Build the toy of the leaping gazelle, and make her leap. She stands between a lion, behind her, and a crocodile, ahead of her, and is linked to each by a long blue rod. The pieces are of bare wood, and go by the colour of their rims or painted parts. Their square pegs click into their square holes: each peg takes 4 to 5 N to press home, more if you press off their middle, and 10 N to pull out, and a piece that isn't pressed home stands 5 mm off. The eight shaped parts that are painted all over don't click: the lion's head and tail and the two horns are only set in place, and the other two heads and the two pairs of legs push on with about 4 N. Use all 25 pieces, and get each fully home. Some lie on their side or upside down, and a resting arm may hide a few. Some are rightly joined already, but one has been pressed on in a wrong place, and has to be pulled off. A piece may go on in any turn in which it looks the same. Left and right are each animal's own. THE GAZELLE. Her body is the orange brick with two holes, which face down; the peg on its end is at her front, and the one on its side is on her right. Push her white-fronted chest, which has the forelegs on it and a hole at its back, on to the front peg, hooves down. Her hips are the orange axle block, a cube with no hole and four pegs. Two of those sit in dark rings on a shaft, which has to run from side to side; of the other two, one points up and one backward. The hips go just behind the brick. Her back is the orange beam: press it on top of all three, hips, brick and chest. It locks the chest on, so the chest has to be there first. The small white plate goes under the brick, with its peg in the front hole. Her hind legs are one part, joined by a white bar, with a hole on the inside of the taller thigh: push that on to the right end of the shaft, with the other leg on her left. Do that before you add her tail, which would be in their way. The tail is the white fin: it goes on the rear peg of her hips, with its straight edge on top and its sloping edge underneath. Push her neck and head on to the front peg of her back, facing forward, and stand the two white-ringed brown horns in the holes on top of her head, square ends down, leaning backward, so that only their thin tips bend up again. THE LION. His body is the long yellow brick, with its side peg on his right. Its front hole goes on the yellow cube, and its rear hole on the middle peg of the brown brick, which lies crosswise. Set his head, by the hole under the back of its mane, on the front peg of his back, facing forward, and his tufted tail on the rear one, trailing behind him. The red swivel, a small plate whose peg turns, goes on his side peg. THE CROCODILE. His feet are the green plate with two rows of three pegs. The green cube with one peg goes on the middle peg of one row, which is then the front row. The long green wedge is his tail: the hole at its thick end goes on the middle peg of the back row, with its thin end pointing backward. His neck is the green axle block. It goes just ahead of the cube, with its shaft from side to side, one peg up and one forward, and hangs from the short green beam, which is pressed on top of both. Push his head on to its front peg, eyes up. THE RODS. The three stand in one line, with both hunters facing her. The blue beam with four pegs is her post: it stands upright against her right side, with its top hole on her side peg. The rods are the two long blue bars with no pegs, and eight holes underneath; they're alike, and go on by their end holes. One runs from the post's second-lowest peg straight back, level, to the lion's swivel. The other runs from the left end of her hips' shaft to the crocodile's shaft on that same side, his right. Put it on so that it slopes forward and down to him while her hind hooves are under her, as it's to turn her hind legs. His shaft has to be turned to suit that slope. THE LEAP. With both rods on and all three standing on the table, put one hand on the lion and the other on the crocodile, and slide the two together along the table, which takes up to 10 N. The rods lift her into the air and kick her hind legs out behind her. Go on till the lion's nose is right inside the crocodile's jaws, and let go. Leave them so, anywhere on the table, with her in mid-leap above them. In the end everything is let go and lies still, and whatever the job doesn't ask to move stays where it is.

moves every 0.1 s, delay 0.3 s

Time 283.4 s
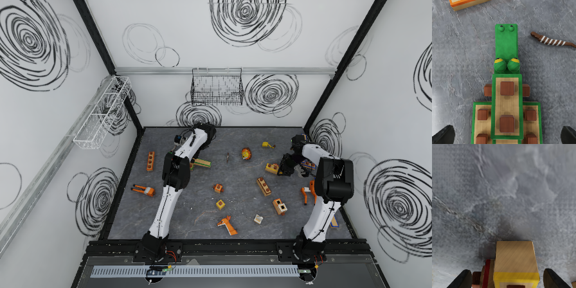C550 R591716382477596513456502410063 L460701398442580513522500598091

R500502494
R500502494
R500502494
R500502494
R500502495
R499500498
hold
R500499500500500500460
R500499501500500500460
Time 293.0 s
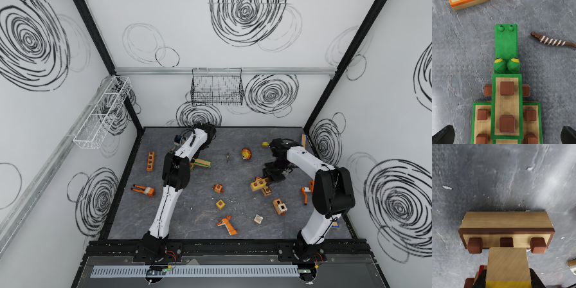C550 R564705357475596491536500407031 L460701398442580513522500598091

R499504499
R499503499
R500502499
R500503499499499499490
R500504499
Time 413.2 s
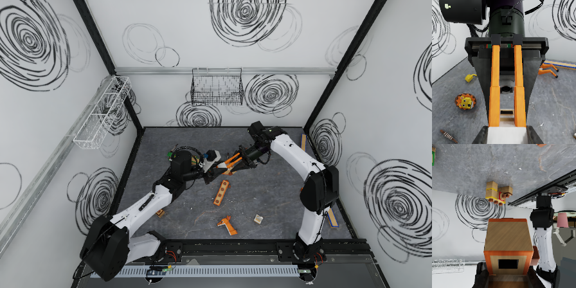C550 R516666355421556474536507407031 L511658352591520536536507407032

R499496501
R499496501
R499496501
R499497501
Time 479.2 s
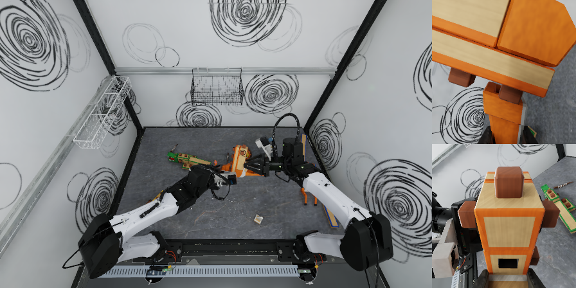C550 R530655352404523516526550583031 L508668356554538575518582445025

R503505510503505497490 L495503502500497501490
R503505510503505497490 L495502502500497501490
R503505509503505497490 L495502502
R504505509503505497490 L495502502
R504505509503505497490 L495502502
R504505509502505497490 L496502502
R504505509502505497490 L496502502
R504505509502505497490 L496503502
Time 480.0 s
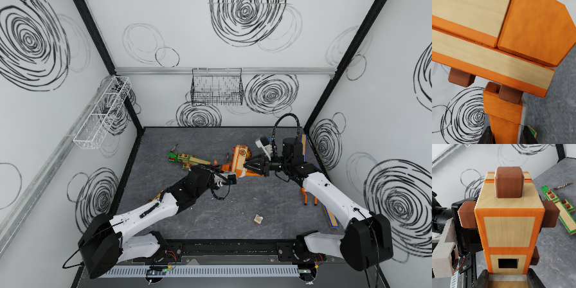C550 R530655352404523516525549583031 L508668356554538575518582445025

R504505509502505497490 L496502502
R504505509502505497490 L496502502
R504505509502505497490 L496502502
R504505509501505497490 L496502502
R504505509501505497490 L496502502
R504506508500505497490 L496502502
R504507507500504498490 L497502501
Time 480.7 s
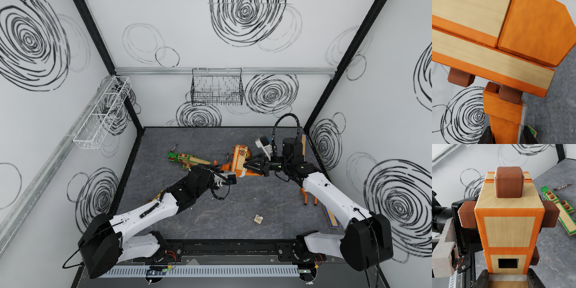C550 R530654353404523516526548584031 L508668356554538575518582445025

R504507506499504498490 L497503501
R504507506499504498490 L497503501
R504508505499504498490 L497502501
R504508505498503498490 L497502501
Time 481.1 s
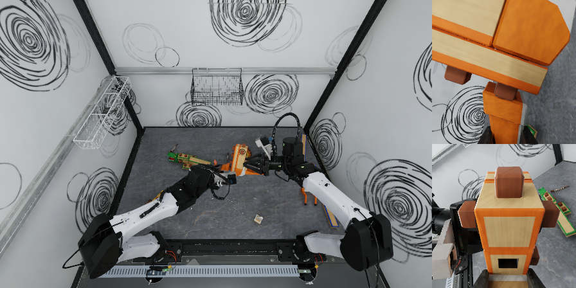C550 R530654353404523517527546585031 L507668356553538576519582446025

R504508505498503498490 L498502501
R504508505498503498490 L498502501
R507504501499502499490 L495503502500498501490
R510501499499501500490 L494503503500497502490
R511500498 L493503503500497502490
R510500497 L494503503500497502490
R508501497 L494503503500497502490
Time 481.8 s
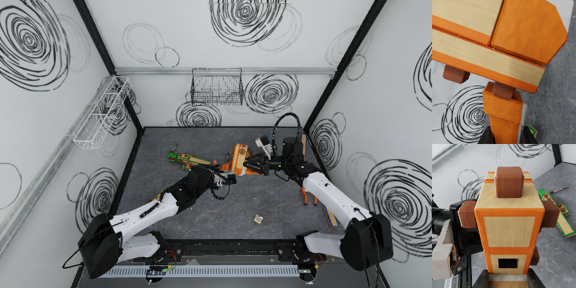C550 R530654354404523518527545585031 L507668357553538576519582446025

R507501496 L495503502500498501490
R507501496 L496502502
R505504495497503499490 L497502501
R504506494496504498490 L498502501500499501490
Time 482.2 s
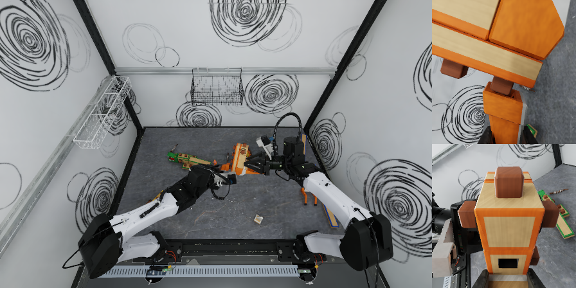C550 R531654354404523518526544586031 L507668356553538576519582446025

R504507494495504497490 L497502501
R505510497495505497490 L497502501
R506512499494505497490 L497502501
R505514502493505497490 L497502502
R504514504492506497490 L496502502
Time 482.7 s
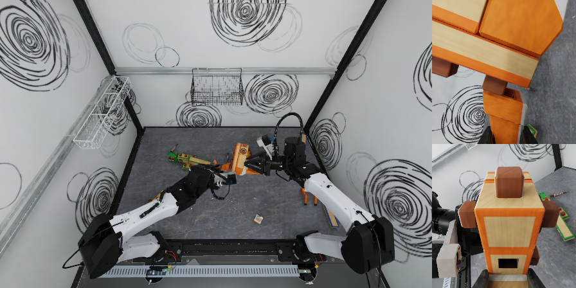C550 R530652353404522518526542587031 L507668356553538576519582446025

R503514506492506496490 L496502502
R502514507492506496490 L496502502
R503514506493505497490 L496502502
R504513505493505497490 L497502502
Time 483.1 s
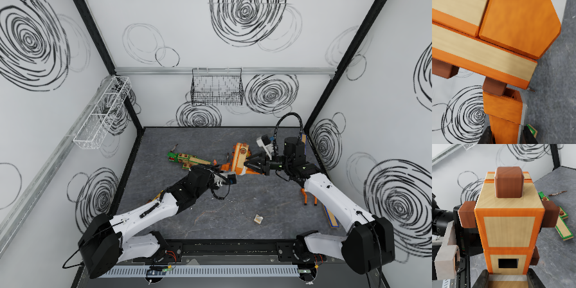C550 R530652353405523520528543586031 L507668356553538576519582446025

R505512504494505497490 L498501501
R505512504494504497490 L498501501
R505512504494504497490 L498501501
R505512504494504497490 L498501501
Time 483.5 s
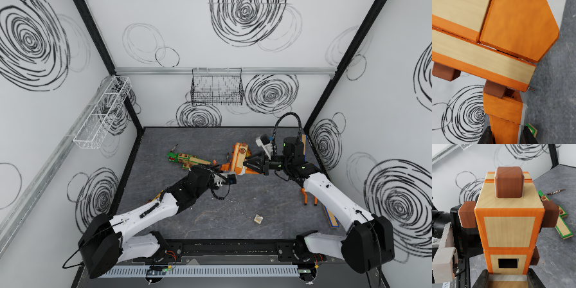C550 R530653354405524520529544585031 L507669357553538576519582446025

R505512503494504497490 L498501501
R505512503494504497490 L498501501
R505512503494504497490 L498501501
R505512503494504497490 L498501501
R505512503494504497490 L498501501
R504511503495503498490 L498501501
R503509502496502498490 L499501500
R502507501497501499490 L498501500
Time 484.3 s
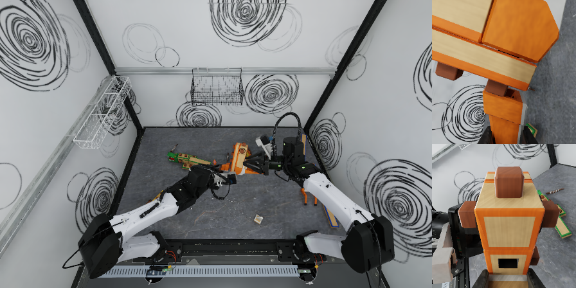C550 R530653354406525521531545584031 L507669357553538576519582446025

R502505500 L499501500
R502504500 L498501501
R501503500 L498501501
R501503500 L498501501
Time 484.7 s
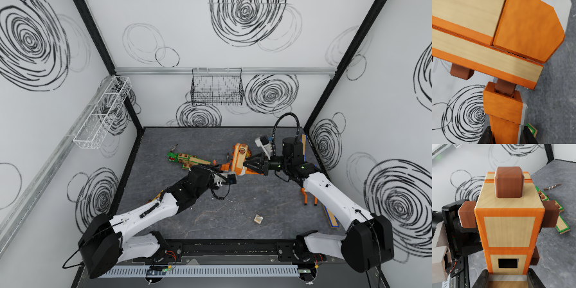C550 R530655354406526522532547582031 L507669357553538576519582446025

R501503500 L499501500
R502503500
R502503500
R501503499
R501503500
R501503500
R501503500
R500503500
R499504501501499500490
R499503502
R498503502
R498500501
R498499501503499500490
R497498502504499500490
R496498502504499501490
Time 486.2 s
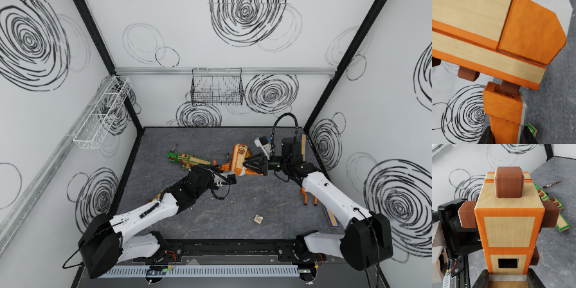C550 R530656355406527521533548581031 L507669357553538576518582446025

R495497502503499501490
R494496502503500501490
R496503502499502500490
R498508501495504498490
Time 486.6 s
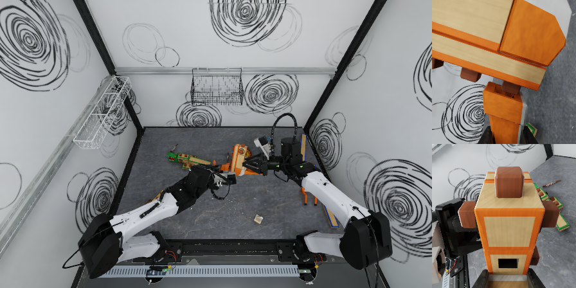C550 R530657356406528521533548581031 L507669357552539576518582446025

R496502495496500501490 L502499499
R494495490498495503490 L502499499
R495488494503496504490 L502498499
R496482500508498505490 L502498500
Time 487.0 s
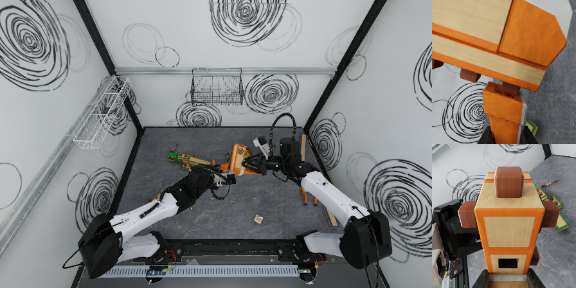C550 R529657356407529523535550580031 L506669357551539577518582446025

R498486503508500503490 L503498499
R500490506507501502490 L503498499
R501494507506503500490 L503498499
R502496509506504500490 L503499500
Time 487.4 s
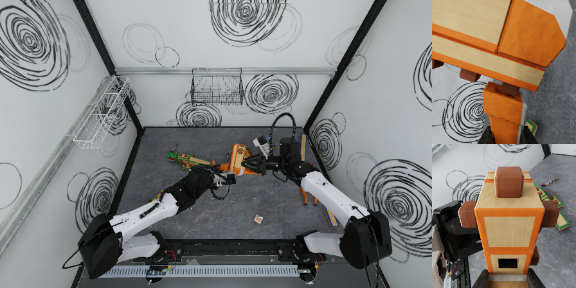C550 R529657356407528523534550579031 L506669357550539577518582446025

R502496509505504500490 L503499499
R500496505504502500490 L504499499
R499496500503500501490 L504498499
R498496497502498501490 L504499499
R497496496501497502490 L503498499
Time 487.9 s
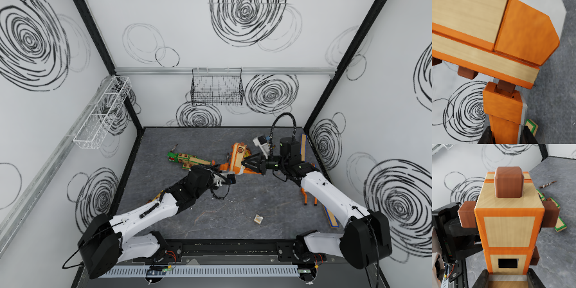C550 R529657357407528524536549579031 L506669357550539577519582446025

R498496496501498502490 L503498499
R498496496502498502490 L503498499
R497496496502497502490 L504499499
R497496496502497502490 L504499499
R498496496502497502490 L503499499
R498496496502498502490 L503499499
R498496496502498502490 L503499499
R498496496502498502490 L504499499
R497496496502497501490 L504499499
R498496496502497501490 L503498499
R498496496502498501490 L503499500
R498496496502498502490 L503499499
R498496496502498501490 L504498499
R498497496502498501490 L504499499
R498496496502498501490 L503499499
R498496496502498501490 L503499499
R498496497502498501490 L504499499
R498496497502498501490 L504498499
R498496497502498502490 L503498499
R498496496502498501490 L503498500
R498496496502498501490 L503499499
R498496497502498501490 L504498499
R498497496502498501490 L504498499
R498496497502498501490 L503498499
R498496497502498501490 L503498499
R505499497501499501490 L501500500
R512501498499501500490 L500501501500500500490
R511501498
R509500496
R504499494 L500500501
R503499493 L501500501500500500490
R501497488502495502490 L502499500
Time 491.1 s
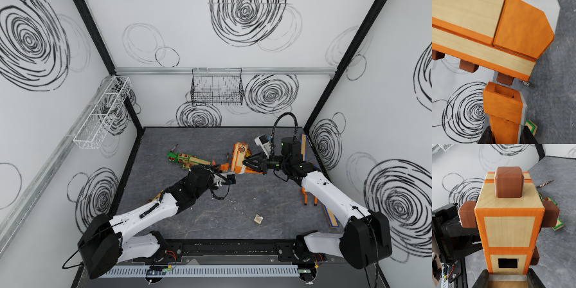C550 R531657358408529526538551578031 L506669357551539577518582446025

R500495484503494503490 L502499500500501499490
R499495481503493503490 L502499501
R499494481503493503490 L502499501
R499494485503494503490 L502499501
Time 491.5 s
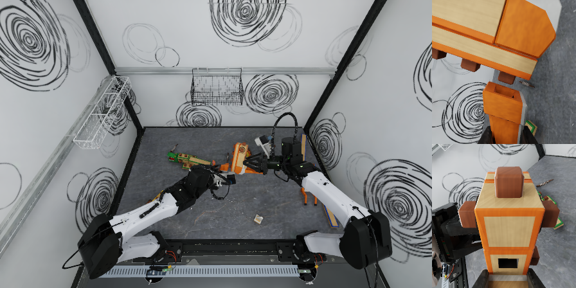C550 R531657357407529525537551578031 L506669357551539576518582446025

R500496488503495502490 L501499501
R500498491502496502490 L501499502
R499498495502497501490 L501499502
R499499499503498501490 L501499502
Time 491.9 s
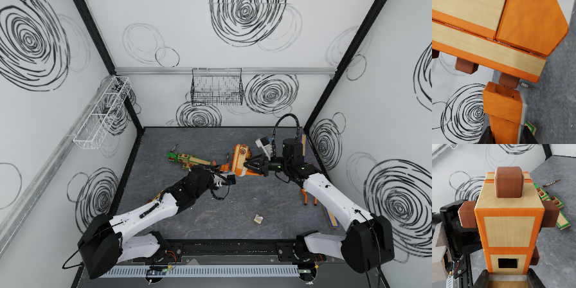C550 R531656354406527522533551580031 L507669356552539576518582445025

R499499502503499500490 L501499502
R498499503503499500490 L500499502
R498499503 L500499502
R499498503503499500490 L500499502
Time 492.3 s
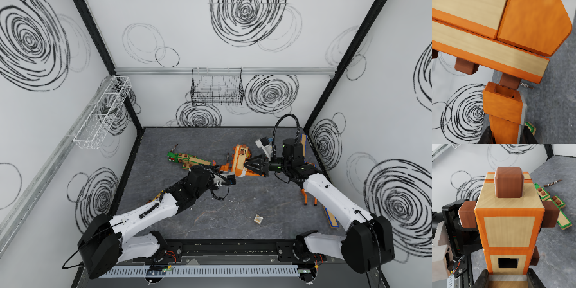C550 R531656354406526522533550580031 L507669356552539576518582445025

R499496502503499501490
R499495501504499501490
R499496501503499501490
R499496501503499500490
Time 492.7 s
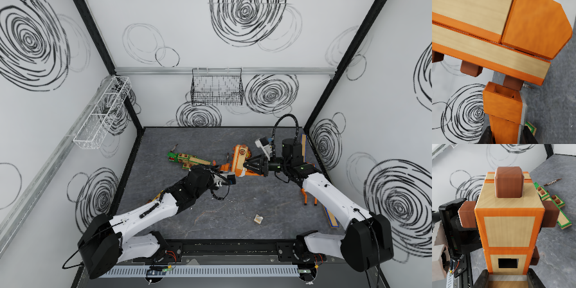C550 R531657354406527521533551580031 L507669356552539576518582445025

R499497501
R499497501
R499497501
R499497500
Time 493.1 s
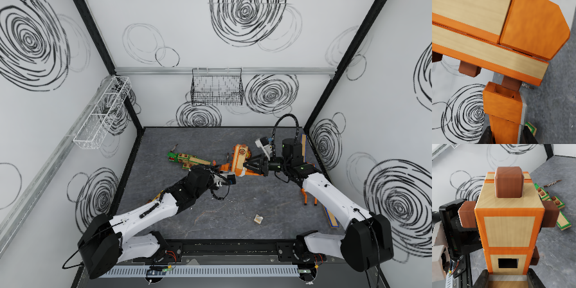C550 R530657355406527522533550580031 L507669356552539576518582446025

R499497500
R499497500
R499497500
R499497500
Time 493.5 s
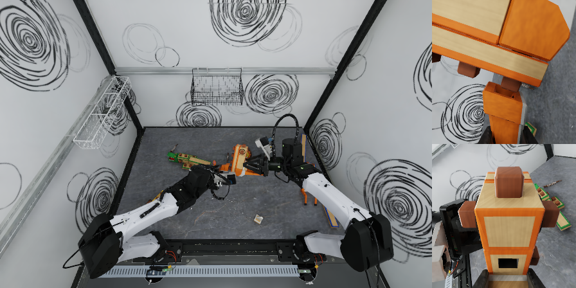C550 R530657355406527522532550581031 L507669357552539576518582446025

R499497500
hold
hold
hold
hold
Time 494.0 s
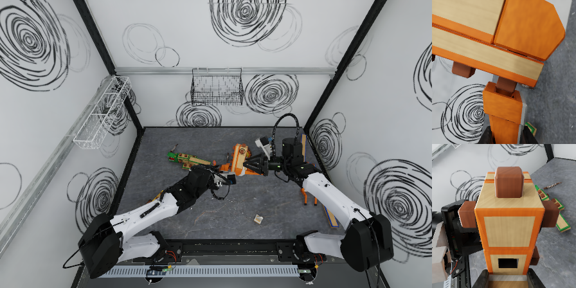C550 R530656355406526522532548582031 L507669357552539576518582446025

R504503498498501500490
R507504496497502499490
R510505495496503499490
R510505493496503499490
R509504494498503499490
R507505496498502499490
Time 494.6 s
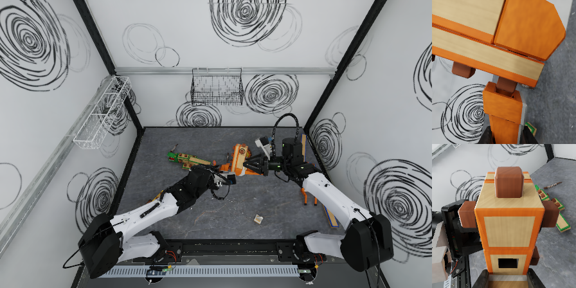C550 R530656354406527521532549581031 L507669357552539576518582446025

R503506498498501500490
R501505500499501500490
R498503501500500500490
R497502503
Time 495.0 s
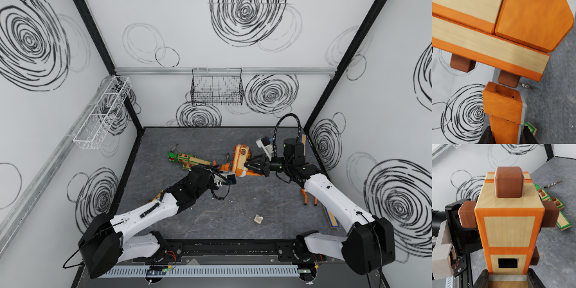C550 R531655353406527522533549581031 L507669357552539576518582446025

R498502503
R498501503
R499498502
R500498503
R500498503
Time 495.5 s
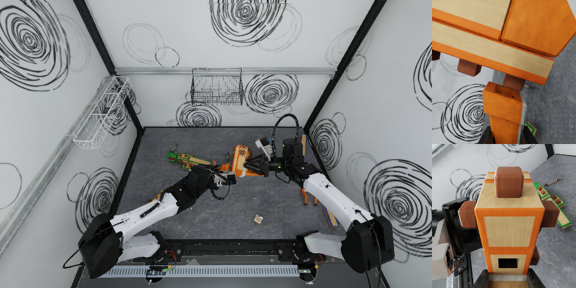C550 R531656354406527521532550580031 L507669357552539576518582445025

R501498503
R501498503
R501498503
R500498503
R501498503
R501499502
R501499502
R501499502
R501499502
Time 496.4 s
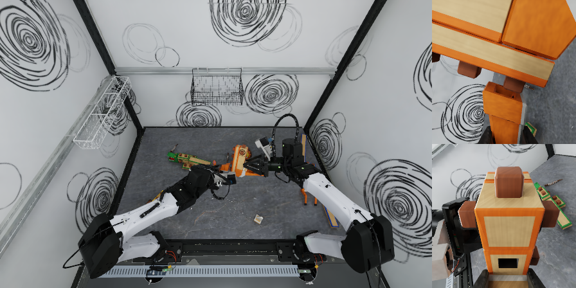C550 R530656354406527521532549581031 L507669357552539576518582446025

R501499502
R501499502
R501499502
hold
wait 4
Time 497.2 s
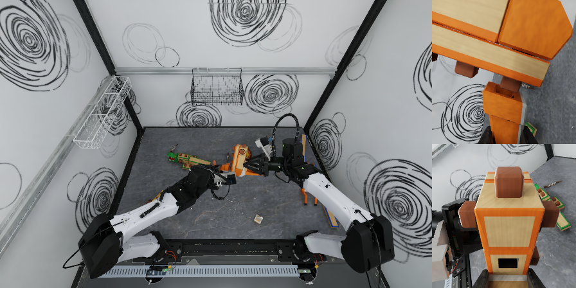C550 R530656354406527522533549581031 L507669357552539576518582446025

R499500501
R499499502501499500490
R499499502
R498499503
R497499502
R497499502
R497499502502499500490
R496499502
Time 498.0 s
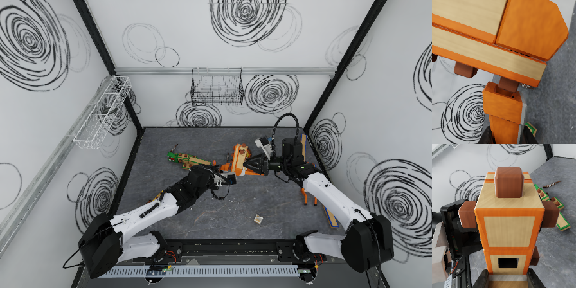C550 R530656355406527522533549581031 L507669357552539576518582446025

R495499502
R494499502502499500490
R494499501
R494499501
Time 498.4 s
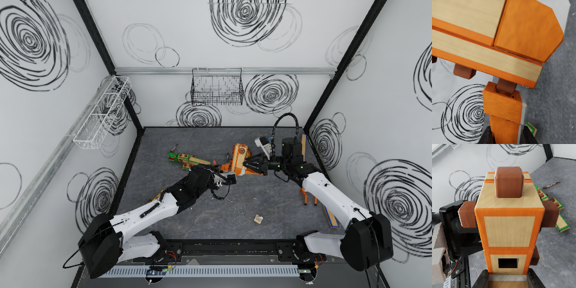C550 R530656355406527522533549581031 L507669357552539576518582446025

R496505501498501499490
R498511501495503497490
R496505495496500499490
R494498490497495502490
